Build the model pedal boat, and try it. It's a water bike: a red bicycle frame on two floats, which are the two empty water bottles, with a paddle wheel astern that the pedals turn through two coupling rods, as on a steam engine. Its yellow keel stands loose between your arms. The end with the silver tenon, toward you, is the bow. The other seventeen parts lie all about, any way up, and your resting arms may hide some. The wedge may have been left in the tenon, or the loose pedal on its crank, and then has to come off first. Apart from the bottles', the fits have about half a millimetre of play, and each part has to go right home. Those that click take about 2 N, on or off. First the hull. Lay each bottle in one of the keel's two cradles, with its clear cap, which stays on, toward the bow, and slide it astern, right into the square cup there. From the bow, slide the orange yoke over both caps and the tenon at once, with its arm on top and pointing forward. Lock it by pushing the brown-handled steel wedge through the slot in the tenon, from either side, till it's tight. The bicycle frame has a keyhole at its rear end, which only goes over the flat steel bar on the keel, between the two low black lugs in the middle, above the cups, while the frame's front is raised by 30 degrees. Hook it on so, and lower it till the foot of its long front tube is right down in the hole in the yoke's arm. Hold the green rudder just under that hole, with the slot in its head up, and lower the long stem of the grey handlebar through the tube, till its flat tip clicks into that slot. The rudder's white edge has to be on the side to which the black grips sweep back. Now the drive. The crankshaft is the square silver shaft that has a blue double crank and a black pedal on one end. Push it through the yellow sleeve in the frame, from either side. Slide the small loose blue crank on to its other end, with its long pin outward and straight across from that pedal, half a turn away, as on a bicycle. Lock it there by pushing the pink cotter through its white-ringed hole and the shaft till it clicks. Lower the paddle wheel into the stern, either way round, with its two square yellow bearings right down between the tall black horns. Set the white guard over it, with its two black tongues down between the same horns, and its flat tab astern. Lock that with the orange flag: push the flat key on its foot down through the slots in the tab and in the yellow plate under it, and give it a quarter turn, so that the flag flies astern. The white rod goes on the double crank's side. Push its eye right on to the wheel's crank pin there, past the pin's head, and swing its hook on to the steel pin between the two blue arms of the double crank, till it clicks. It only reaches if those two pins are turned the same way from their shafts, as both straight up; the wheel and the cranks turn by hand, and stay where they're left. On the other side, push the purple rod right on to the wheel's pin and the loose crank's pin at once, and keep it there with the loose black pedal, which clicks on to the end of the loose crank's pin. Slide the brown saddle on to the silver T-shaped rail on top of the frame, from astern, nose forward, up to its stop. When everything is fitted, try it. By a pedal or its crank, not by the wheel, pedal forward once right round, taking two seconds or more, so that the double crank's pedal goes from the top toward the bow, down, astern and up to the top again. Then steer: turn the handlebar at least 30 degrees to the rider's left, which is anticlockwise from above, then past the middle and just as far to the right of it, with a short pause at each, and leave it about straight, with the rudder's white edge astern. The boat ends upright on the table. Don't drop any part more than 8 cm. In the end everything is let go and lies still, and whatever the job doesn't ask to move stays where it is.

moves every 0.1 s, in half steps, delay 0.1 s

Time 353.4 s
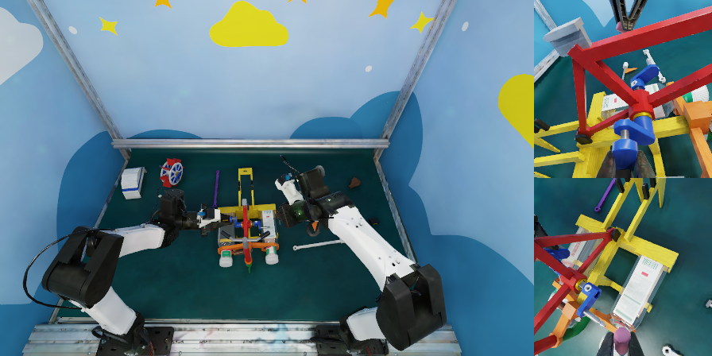C552 R509677354444576534577532555010 L472688355595526515506532405016

R416468565541490529491
R421460555543494528491
R429452546542498526491
R450458533537500522491
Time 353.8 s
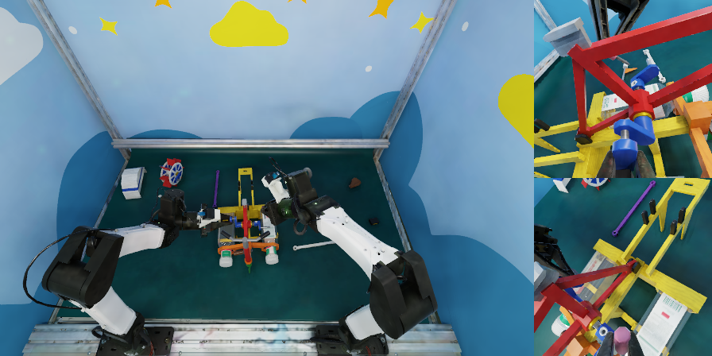C552 R497678359435566538570532564010 L472688355595526515506532405016

R470468524528502516491
R482478516521502512491
R488476514518502511491
R488472514518502509491
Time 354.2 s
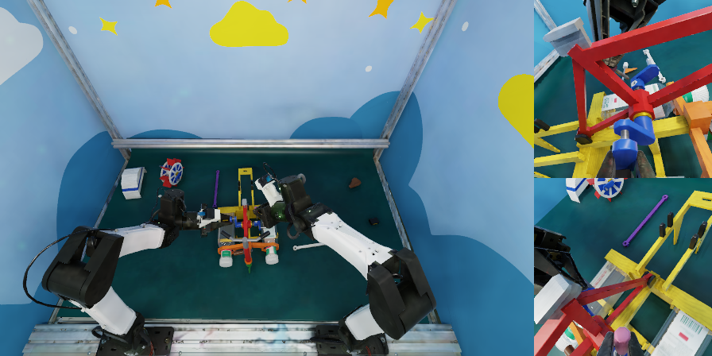C552 R492680358431561540567532567010 L472688355595526515506532405016

R489472512518502509491
R490470509518502509491
R492472509518504509491
R493466511518504509491
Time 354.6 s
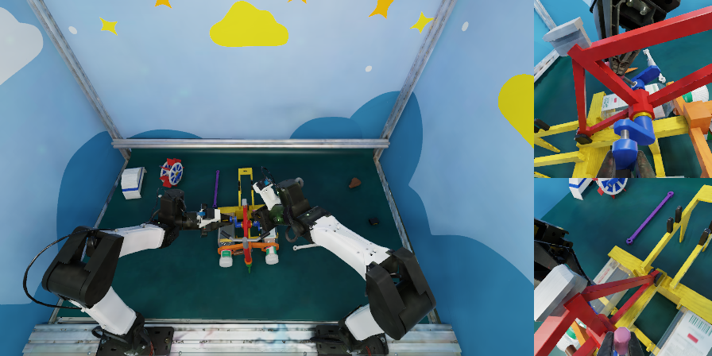C552 R491682357430560539566532568010 L472688355595526515506532405016

R495466512517504507491
R496468514515502508491
R498468513513502508491
R498468513513502508491
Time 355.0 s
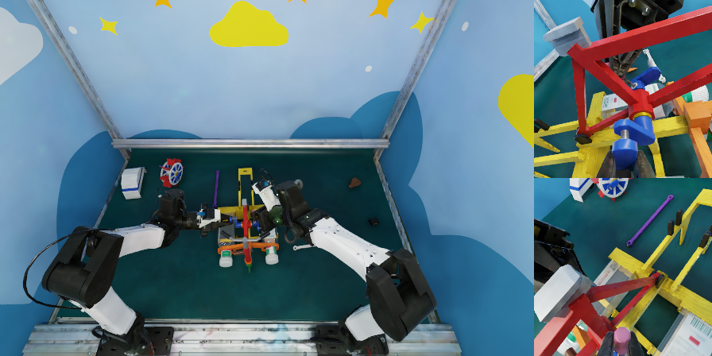C552 R490681357430559541566531568010 L472688355595526515506532405016

R498466513513502506491
R498468513513502506491
R497470511511502507491
R499476511510502505491
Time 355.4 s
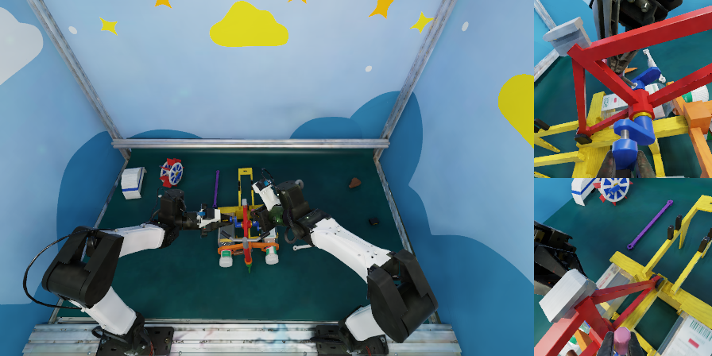C552 R490680357429557542566530569010 L472688355595526515506532405016

R501488508
R502496506
R503502503
R503504501
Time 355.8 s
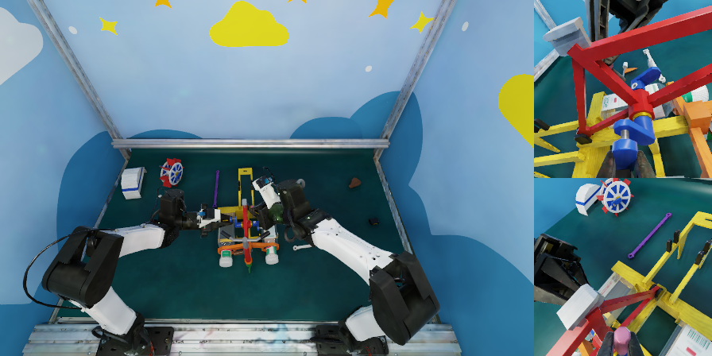C552 R490677358428553545565529570010 L472688355595526515506532405016

R502504499
R502504499
R502504499
R502504499
hold
R499502498
R497502499504500501491
R499506496
R501508496
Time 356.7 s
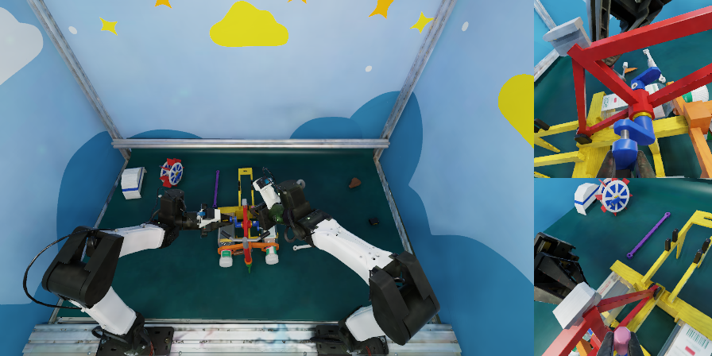C552 R490678358429554545566529569010 L472688355595526515506532405016

R500504494
R498500494505500503491
R496496495505500503491
R495494497
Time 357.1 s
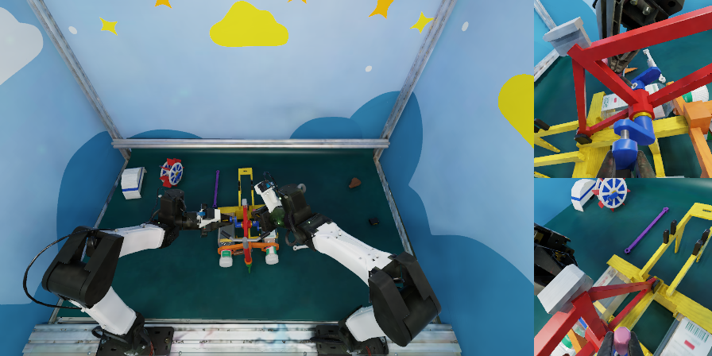C552 R491681357429554546567528569010 L472688355595526515506532405016

R493494498
R496494499
R495494497
R496494499
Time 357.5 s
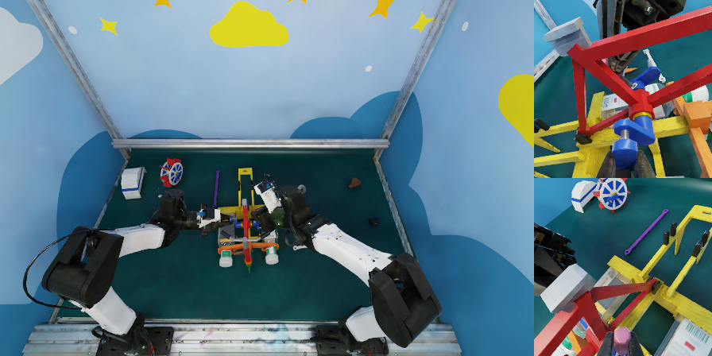C552 R491680357429553547567528569010 L472688355595526515506532405016

R497496499
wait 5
R499500498
R499502498501498502491
R499506496
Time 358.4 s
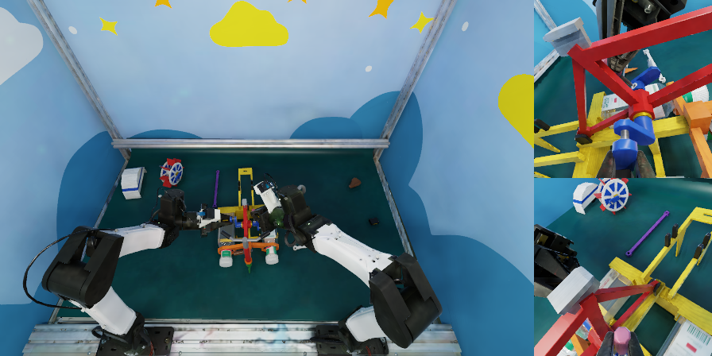C552 R490680357429552547566528570010 L472688355595526515506532405016

R498508494
R498510494
R498510494
R498506494
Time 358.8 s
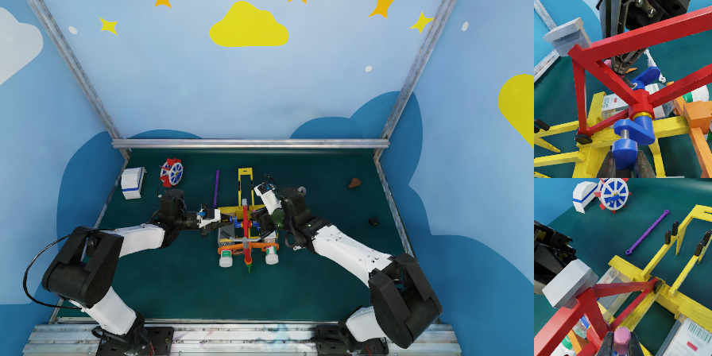C552 R491681356429552547566528570010 L472688355595526515506532405016

R499504496
R499504496
R499504496
R499504496
R499504496
R499504496
R499504496
R499504496
R499504496
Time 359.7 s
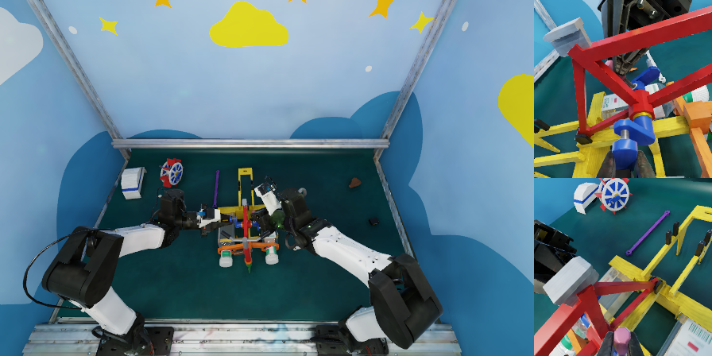C552 R491681356428551547566528570010 L472688355595526515506532405016

R499504498
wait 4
R500506500500502500491
R502510499502502499491
R501516497
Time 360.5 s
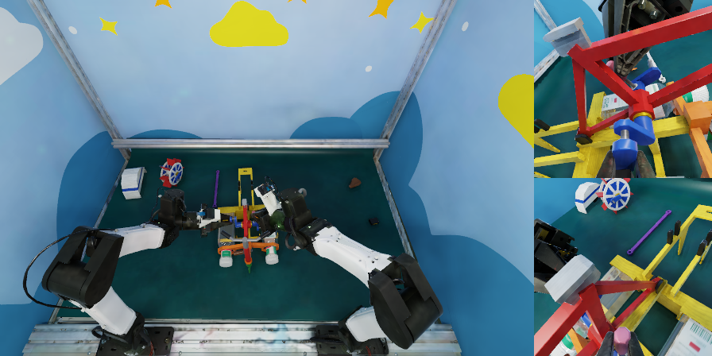C552 R491681356428551547565528570010 L472688355595526515506532405016

R503520495
R503518497
R504516499
R504514499
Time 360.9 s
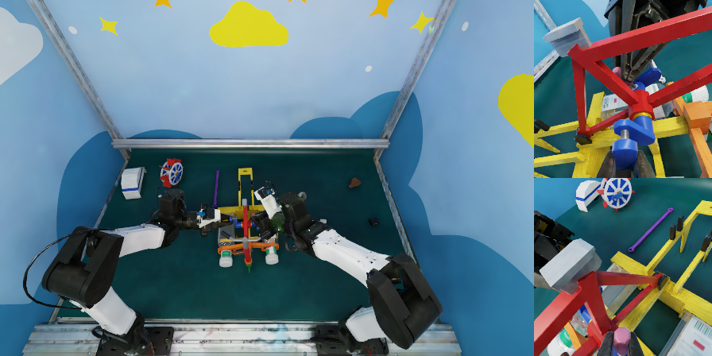C552 R490684355427551547565528571010 L472688355595526515506532405016

R503516497497502499491
R503518495
R503516497
R503514497
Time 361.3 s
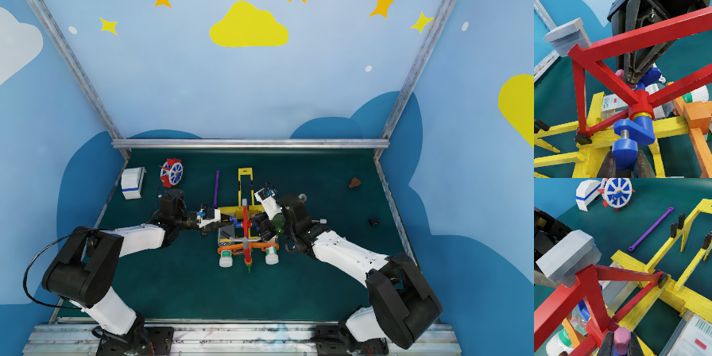C552 R490685354427550547565528571010 L472688355595526515506532405016

R503512497
R503512497
R503512497
R501512497
R502510499
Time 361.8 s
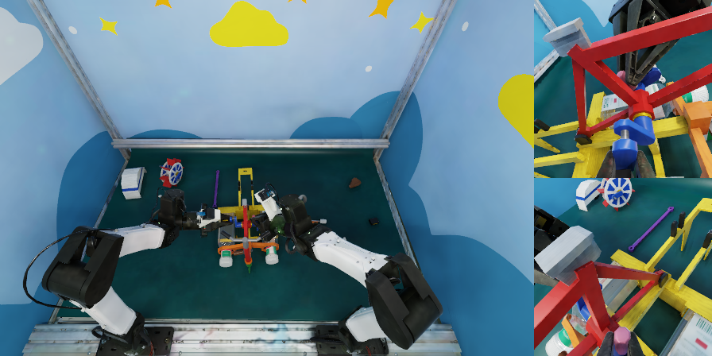C552 R490685354427550547565528571010 L472688355595526515506532405016

R502510499
R502508499
R502508499
R502508499
R502508499
R502508499
R502506499
R502508499
R502506499
R502506499
R502506499
R502502499
R501498502500500500491 L502500499
L501500497500502500517
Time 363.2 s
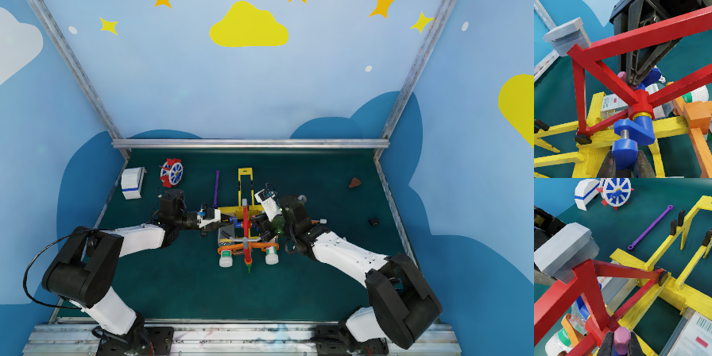C552 R491685354428550547565528570010 L472688355595526515506532405016

L501502497498502501517
R501500502500500500517 L496502495500502500514
R500500500500500500517 L493502492
R504500494499498498514 L484500489498504501500
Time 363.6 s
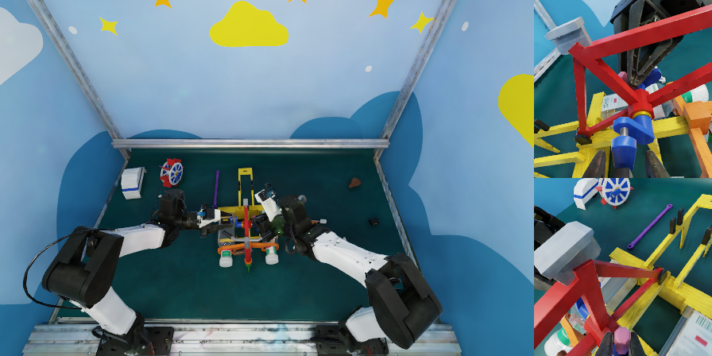C552 R491686354428551547566528570019 L472688355595526515506532406031

R505494490500496500500 L478500484
R509484489 L468496479496506501500
R514478485503496503500 L464494472494508500500
R520468483506496504500 L456496468491508499500
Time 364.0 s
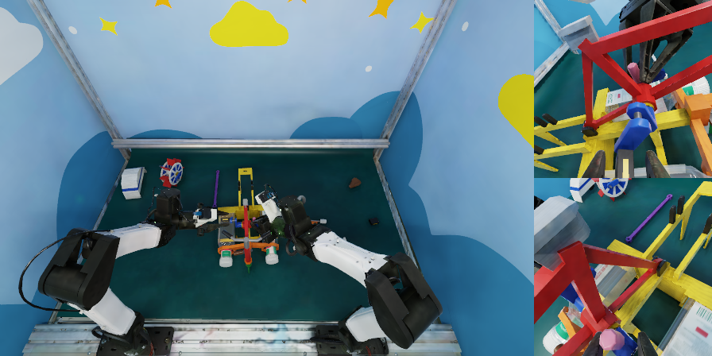C552 R492688353429554545566529569026 L468687356595526516507534406031

R522458482508496506500 L452496469489506499500
R515456493511498507500 L456498481484502501500
R507456502513498508500 L460496492478498503500
R500462506513498508500 L465492522471488507500
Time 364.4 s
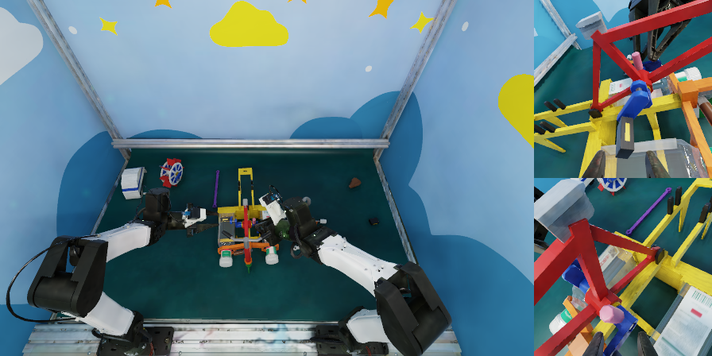C552 R495687350430556544567530568026 L460686355594528518508532406031

R499464509513498508500 L469486548468478511500
R499462509513498508500 L480492536471482509500
R499460509513498508500 L476500543466478511500
R497460509515498508500 L470506550460474513500
